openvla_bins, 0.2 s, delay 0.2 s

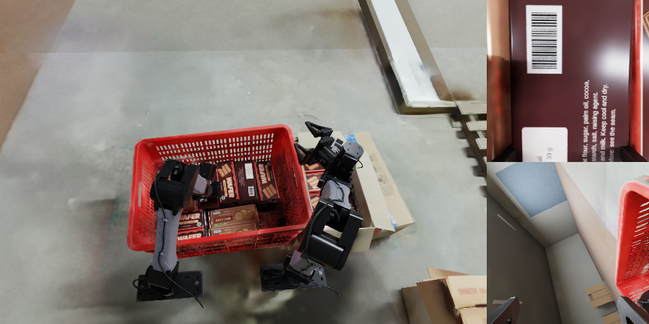R 200 -88 919, -54 -68 50, -26 70 66, 92. L -158 130 1215, -3 16 99, 99 -10 4, 74. Camera 1294, -1 -47 -88

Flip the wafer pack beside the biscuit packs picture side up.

128 128 128 128 128 128 255 128 121 113 136 130 127 189
